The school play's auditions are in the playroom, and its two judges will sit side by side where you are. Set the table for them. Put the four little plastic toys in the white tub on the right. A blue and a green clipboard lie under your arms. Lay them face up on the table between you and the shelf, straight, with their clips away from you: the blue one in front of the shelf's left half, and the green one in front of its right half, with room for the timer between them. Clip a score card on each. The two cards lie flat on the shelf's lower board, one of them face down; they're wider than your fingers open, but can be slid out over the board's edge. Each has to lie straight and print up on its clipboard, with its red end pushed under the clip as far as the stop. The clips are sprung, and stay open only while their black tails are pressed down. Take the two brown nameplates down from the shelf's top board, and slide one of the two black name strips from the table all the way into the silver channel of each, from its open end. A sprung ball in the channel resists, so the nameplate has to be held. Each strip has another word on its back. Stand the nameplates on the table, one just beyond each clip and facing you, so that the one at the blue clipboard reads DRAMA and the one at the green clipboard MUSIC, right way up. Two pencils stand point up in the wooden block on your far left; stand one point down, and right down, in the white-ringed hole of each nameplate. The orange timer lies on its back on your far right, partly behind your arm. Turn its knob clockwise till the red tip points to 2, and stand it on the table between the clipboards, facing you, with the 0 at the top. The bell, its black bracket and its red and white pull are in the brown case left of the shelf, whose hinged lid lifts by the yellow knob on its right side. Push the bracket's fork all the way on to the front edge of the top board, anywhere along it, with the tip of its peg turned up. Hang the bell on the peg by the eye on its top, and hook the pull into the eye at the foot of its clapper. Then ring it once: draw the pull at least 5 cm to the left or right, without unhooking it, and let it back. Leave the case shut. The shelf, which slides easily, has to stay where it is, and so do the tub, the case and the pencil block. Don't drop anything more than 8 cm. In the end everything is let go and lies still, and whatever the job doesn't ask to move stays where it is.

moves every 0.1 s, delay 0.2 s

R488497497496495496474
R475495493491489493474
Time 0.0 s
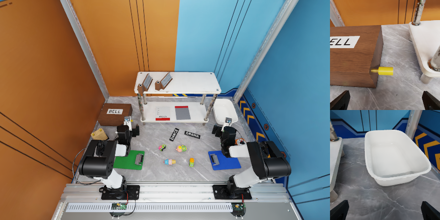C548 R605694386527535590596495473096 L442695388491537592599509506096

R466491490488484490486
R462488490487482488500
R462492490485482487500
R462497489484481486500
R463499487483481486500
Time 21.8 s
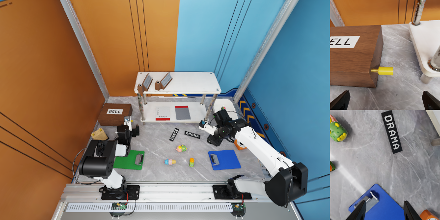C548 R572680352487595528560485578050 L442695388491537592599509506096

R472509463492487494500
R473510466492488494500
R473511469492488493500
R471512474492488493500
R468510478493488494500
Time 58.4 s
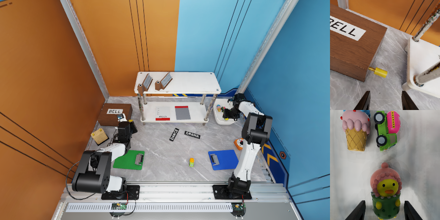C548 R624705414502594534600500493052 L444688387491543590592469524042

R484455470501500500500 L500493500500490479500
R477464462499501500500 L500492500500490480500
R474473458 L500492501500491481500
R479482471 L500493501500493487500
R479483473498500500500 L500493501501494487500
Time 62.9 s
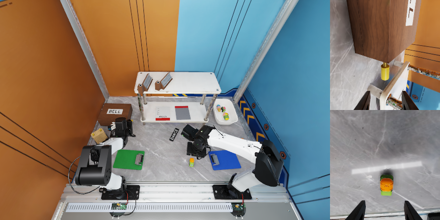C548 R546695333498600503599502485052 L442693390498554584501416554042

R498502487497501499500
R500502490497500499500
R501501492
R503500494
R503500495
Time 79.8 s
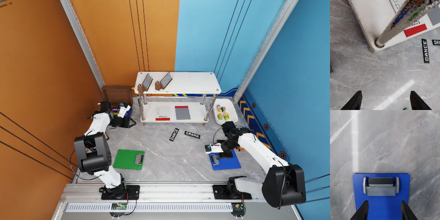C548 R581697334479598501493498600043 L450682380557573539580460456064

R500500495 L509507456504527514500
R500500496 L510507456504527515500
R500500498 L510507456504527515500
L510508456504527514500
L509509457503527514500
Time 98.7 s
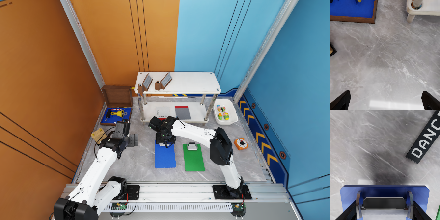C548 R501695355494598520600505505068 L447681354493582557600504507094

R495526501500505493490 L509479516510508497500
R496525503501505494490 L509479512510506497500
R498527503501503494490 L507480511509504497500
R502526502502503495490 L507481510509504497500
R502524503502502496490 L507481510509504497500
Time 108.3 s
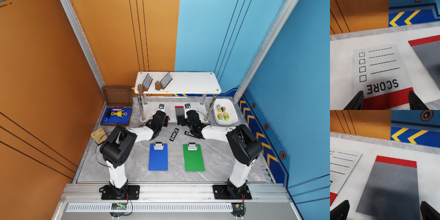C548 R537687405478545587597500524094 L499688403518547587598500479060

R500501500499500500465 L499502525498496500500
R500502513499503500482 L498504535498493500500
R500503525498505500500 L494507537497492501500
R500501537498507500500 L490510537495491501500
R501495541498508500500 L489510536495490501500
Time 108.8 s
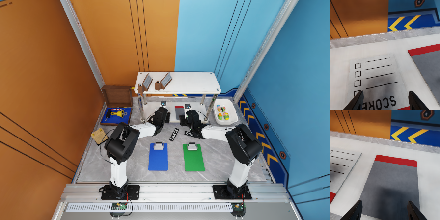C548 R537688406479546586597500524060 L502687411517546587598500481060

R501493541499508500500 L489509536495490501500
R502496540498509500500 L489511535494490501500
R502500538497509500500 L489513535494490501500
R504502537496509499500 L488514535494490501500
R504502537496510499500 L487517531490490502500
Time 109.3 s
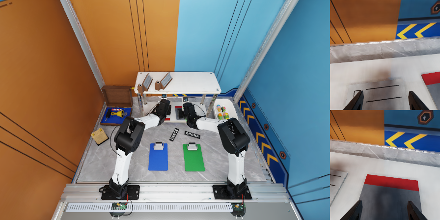C548 R535689422485547587599500517060 L502687427509547588599500490060

R504501537496510499500 L487519527487491502500
R504503533493509499500 L487523515480493502500
R505507528489508499500 L487528503475495502500
R506512516482506498500 L487531494477497502500
R506516506477505498500 L489533488482498502500
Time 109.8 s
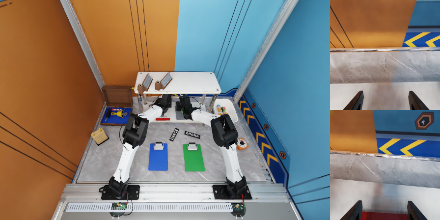C548 R534690438492550586600501508060 L502687442502554584600499498060

R506519495479503498500 L490534485486499502500
R505520488484502498500 L493530489489499501500
R504522485488501498500 L494526492492499500500
R501517489492501499500 L495525494493499500500
R500514493494501499500 L495521488494499500500
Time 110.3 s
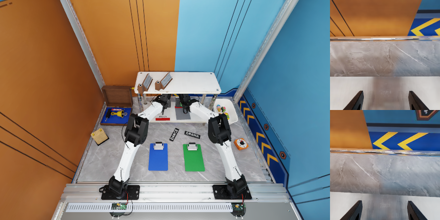C548 R536693443497565576600500504060 L500692440499566575600501500060

R500513494495501500500 L495519481495499500500
R499511489496501500500 L495518475495499500500
R499507483 L495504474
R499504478 L495502470497499499500
R501503473497500499500 L497502468497499499500
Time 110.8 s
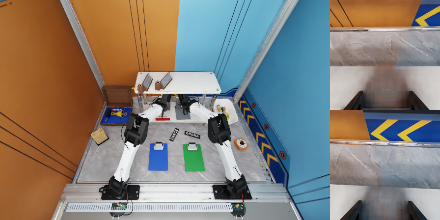C548 R536696441497567574600500503060 L499697437499568574600501500060

R501503471496500498500 L497503468497499499500
R499503470495500498500 L497503469497499499500
R498503469495500499500 L497502476497499500500
R498503470495501499500 L496502483497499500500
R498503474495501499500 L496502488497499500500
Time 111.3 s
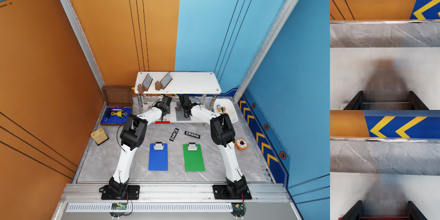C548 R538696436497566575600501503060 L499697428499567574600501500060

R498504477495501499500 L495501489497499500500
R499504478496501499500 L495501489497499500500
R499504477495500499500 L495500489497499500500
R499504476495500499500 L495500489497499500500
R498504480495500499500 L495500489497499500500
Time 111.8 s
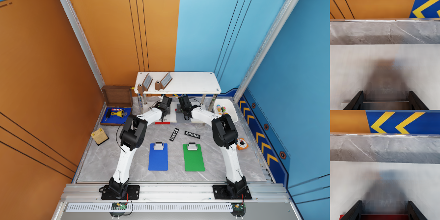C548 R538696430498565576600500503060 L500697427499567574600501500060

R499503482495500499500 L495500489497499500500
R498502485495500499500 L495500489497499500500
R499501485495500499500 L496500490497499500500
R498500485495500499500 L497500493
R498500485495500499500 L498500496
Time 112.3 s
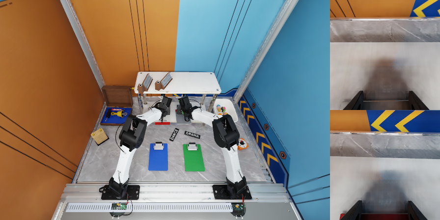C548 R538696429498565576600501503060 L499696426499568573600501500060

R499500486495500499500
R499500485495500499500
R498500485495500499500
R499501487495500499500
R500501492497500499500
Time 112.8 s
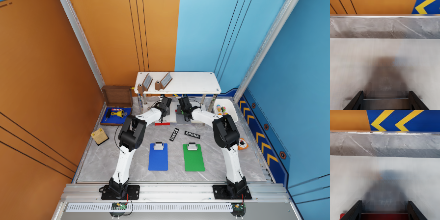C548 R537696428498566575600500502060 L498696424499569572600501501060

R501501496
R502501499
R501501500
hold
hold
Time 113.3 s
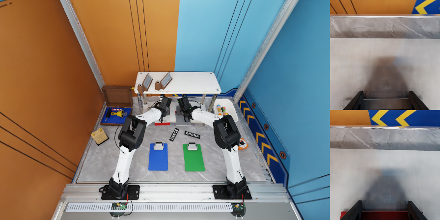C548 R537696425498568573600500502060 L498696424499569572600501501060

R499497503501500501500 L501500500500500500460
R498494506503500502500 L501500500500500500460
R496490508505500503500 L501500501500500500460
R495487511507500504500 L501500501500500500479
R493484514509500505500 L501500501501500500493
R492480516511500506500
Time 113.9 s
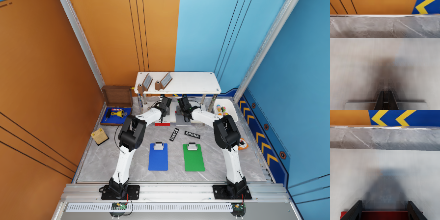C548 R537696425498568573600500502060 L498696424498570572600501501003

R491471517517500509500 L502497504502500499500
R491461519523500512500 L504493507504500497500
R494450513527500515500 L505490509506500496500
R497440508530500516500 L507486512508500496500
R500432501531501518500 L508484514510500495500
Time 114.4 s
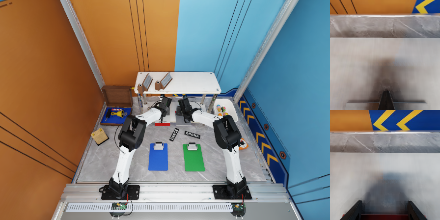C548 R537695425495561579600505503060 L498696424499569572600501501000

R501425498533501519500 L508482515510500495500
R499430488528503522500 L507476515515500492500
R497438480523505524500 L506470514519500490500
R495448484518505521500 L505471512518499490500
R495456481514507522500 L503460509520499489500
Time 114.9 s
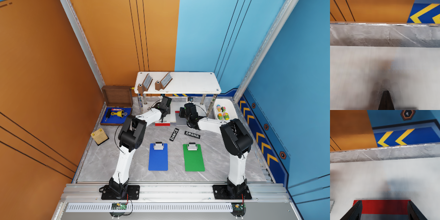C548 R540685416488544589598519504060 L500695426502563577600496501000

R497463477510508523500 L502451506523499488500
R499468476508509522500 L500452503522499488500
R497468473506510525500 L498448498523500487500
R496469472506511527500 L496447494523500487500
R498473480505510523500 L496456494519500489500
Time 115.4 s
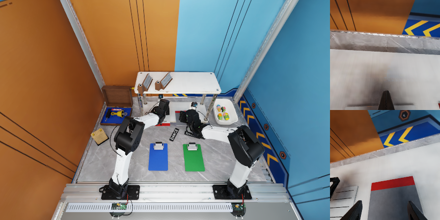C548 R538680403485539591593537499060 L499688425507550586599488499000

R498476482504511523500 L497460487513500490500
R498479482503512524500 L498466478507501491500
R499483484503510520500 L498475478504501493500
R497483486502510520500 L498480473499502494500
R497483490502511520500 L497489469493503496500
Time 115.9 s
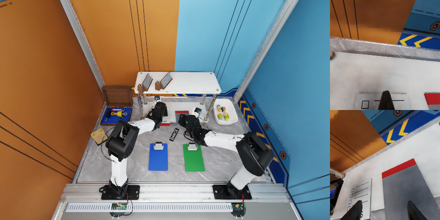C548 R535678391484538591582557491060 L496679416510541590598480498000

R496484489502511521500 L495499461488503497500
R495486488502511522500 L494502457485504498500
R496488490501511522500 L494505455483504498500
R496488493502511521500 L493508458483504499500
R496489494502512522500 L492510457482504499500
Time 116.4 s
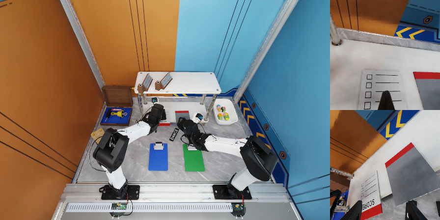C548 R533678385484539591570570482060 L495676403515550585597477496000

R496490495501512523500 L491512455480504500500
R496490497502511521500 L492512460482504500500
R497492499501512523500 L491512459481504499500
R498496499501512524500 L490513457479505499500
R498496501501511521500 L491512464482504500500
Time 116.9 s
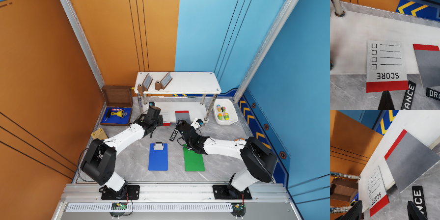C548 R530680380484540590552581473060 L491677387520566572597475496000

R501502502501511522500 L489511462480504500500
R502506503501512524500 L486510462479504500500
R511517501500513526500 L484509461476504499500
R516522500500513527500 L485504463477505498500
R513515502502511523500 L491499474483504498500
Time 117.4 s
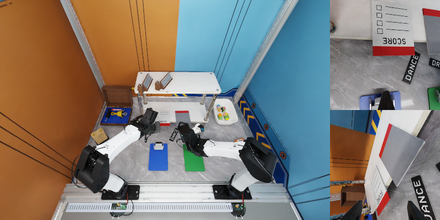C548 R531684377485542590529588464060 L488682371523583552597475497000

R508509508504510519500 L491499475483505498500
R504504515506509516500 L491499477483506498500
R503501516506507513500 L492498483486505498500
R502502518506506509500 L494500486486505499500
R499499519506506507500 L496503487486506499500
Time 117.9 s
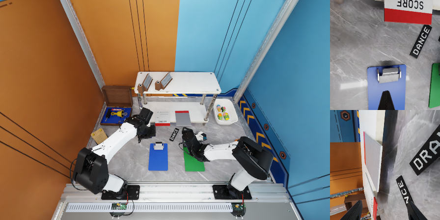C548 R537695375487543589510590458060 L482684360526592529596473500000

R497498520506505506500 L495504490486505500500
R496496520506505505500 L495504491488505500500
R495489519507505506500 L497502495491504499500
R494485517507504506500 L498502496491504499500
R495484515507504506500 L498503497490504499500
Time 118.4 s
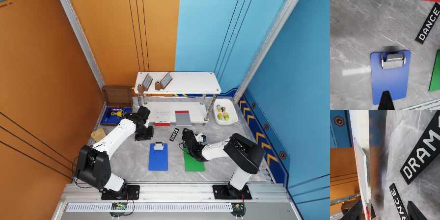C548 R538701377490544589508590457060 L480685355527595513596473500000

R496485514507504505500 L497504497488504499500
R496485514507504505500 L496505495487504499500
R496485514507504505500 L497503496490503499500
R497487512506503504500 L499502498493502499500
R499491508504502503500 L500500500496502499500
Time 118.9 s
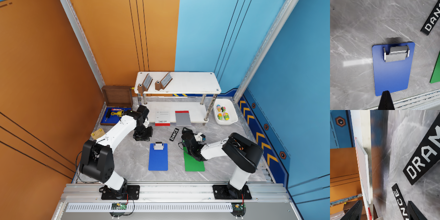C548 R537699379490541591505591459060 L479687352528596500596472501000

R500495504 L501499502
L501500504
L501500504
L500500504
hold
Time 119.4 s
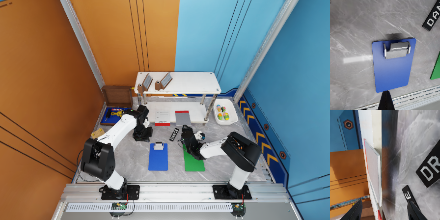C548 R537696381491537592501593463060 L479687352528596497596472500000

hold
hold
hold
hold
hold
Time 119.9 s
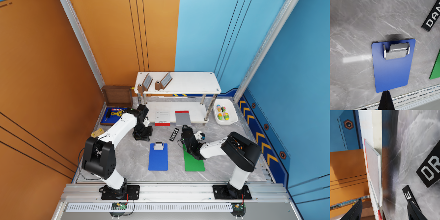C548 R537696381491537592501593463060 L479687352529596496596471500000

R500502506499501498500
R500502514499503497500
R500503519499505497500
R501503520499505496500
R503504518499505496500
R504504517499505496500
R504504517499505496500
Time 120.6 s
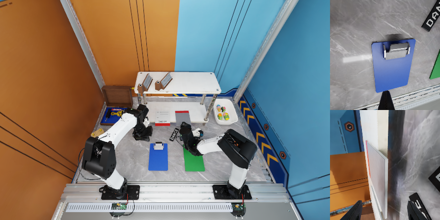C548 R536696388495537593500593463060 L479687352529596496596471500000

R503503516499505496500
R503500514499504496500
R504498511499503497500
R504494506499502497500
R504491503498501497500
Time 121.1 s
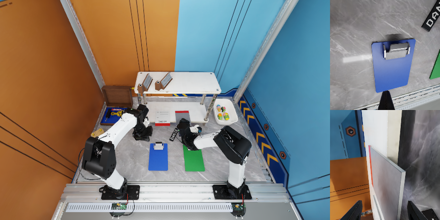C548 R535696395500537593500593463060 L479687352529596496596471500000

R503488501498501497500
R502483500
R502482500
R502483499
R502485499
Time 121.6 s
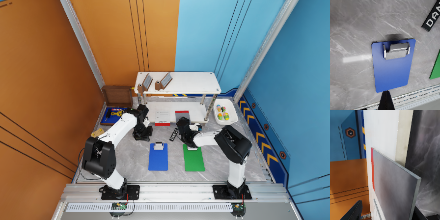C548 R536695397503539592503592461060 L479687352529596496596471500000

R502488499
R502487499
R501487500
R501491500
R501496500
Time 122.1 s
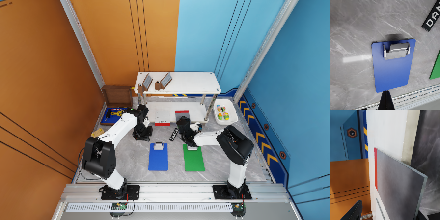C548 R536692397503539592503592461060 L479687352529596496596471500000

hold
hold
hold
R500500500501500500460
R500500500500500501460
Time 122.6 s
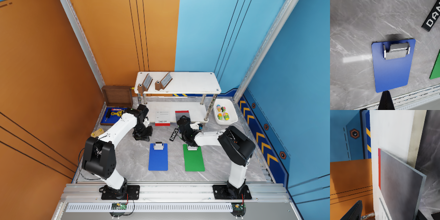C548 R536691397503538592502592461060 L479687352529596496596471500000

R499500500500500501460
R499500500500500501479
R499500500500500501492
R501515496495498497500
R500513497497498498500
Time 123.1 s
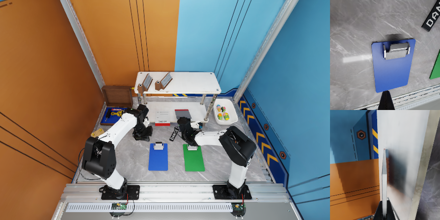C548 R536687398504535593500594465004 L479687352529596496596471500000

R499512497497498498500
R500498495497498498496
R500484492497498499496
R500472487497498497496
R500461483498497496496
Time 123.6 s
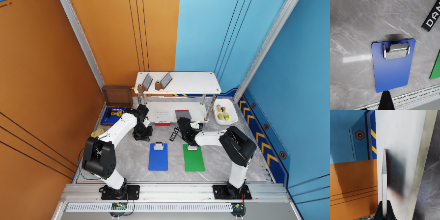C548 R537687397503537593501593463004 L479687352529596496596471500000

R499460475501495491496
R495461466503492487496
R496470473504494489496
R501480469503494485496
R505484467504495481496
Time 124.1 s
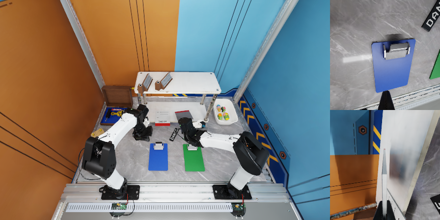C548 R535678387499540592515591461004 L479687352529596496596471500000

R506484473504496484496
R503479470505495484496
R503477468506494483496
R504479461506493479496
R502479457506491477496
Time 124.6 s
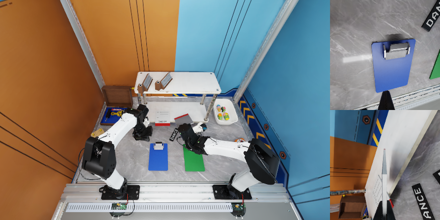C548 R535677376497541591535586463004 L479687352529596496596471500000

R503480460506492476496
R505482461505492475496
R506485463505492474496
R506486463505492474496
R505487465506493474496
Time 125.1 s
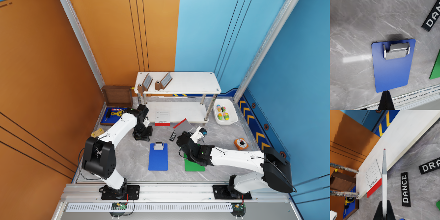C548 R532673357491541591566571475004 L479687352529596496596471500000

R504487466506493474496
R503484468506493475496
R501480470507492477496
R499480472507492477496
R499483473507492476496
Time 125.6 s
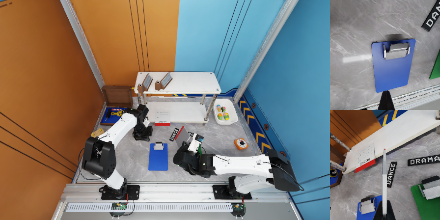C548 R530674341488544589589545490004 L479687352529596496596471500000

R497485475507492475496
R496487476508492475496
R496488477508491476496
R495488478508491477496
R494488480508490477496
